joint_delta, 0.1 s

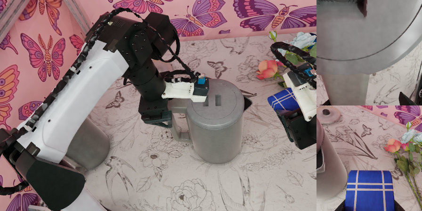R joints 36 60 53 -30 9 0, 283 -132 224, 73 33 -60, 47 -88 9, 51. L joints -27 101 108 -94 10 59, 270 134 224, -5 -17 -98, -100 -6 6, 70. Camera -2 4 700, 50 27 -82, 14 -96 -23

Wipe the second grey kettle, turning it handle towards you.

R500500500500500500459 L496514497551494500501
